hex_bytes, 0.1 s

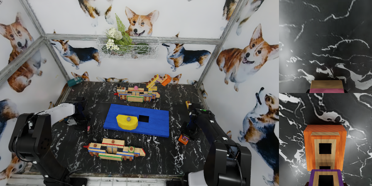R 295 729 290, -1 100 0, 81 1 -59, 32. L -338 785 367, 0 100 0, 8 0 100, 31. Camera 803, 2 76 65, 100 -2 0

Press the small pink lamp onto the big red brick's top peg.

800800800800800800FFF800800800800800800FFF
